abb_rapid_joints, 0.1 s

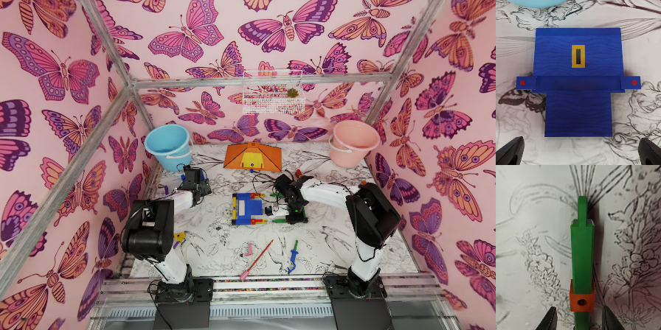R joints 37 107 68 -53 1 -53, 255 -113 35, -2 -2 -100, 100 0 -2, 33. L joints -5 97 47 -1 -15 -17, 404 319 59, 62 21 -75, 33 -94 0, 90. Camera -118 65 872, 63 0 -78, -2 -100 -2
T_ROB_R: MoveAbsJ [37.1,107.3,68.1,-52.6,0.8,-53.4], vmax, fine, tool0;
T_ROB_R: g_MoveTo 33.4;
T_ROB_L: MoveAbsJ [-4.7,97.1,46.8,-1.0,-14.9,-17.4], vmax, fine, tool0;
T_ROB_L: g_MoveTo 90.0;

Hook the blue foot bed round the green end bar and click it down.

T_ROB_R: MoveAbsJ [36.9,105.2,68.4,-53.3,0.5,-53.6], vmax, fine, tool0;
T_ROB_R: g_MoveTo 33.6;
T_ROB_L: g_MoveTo 90.4;
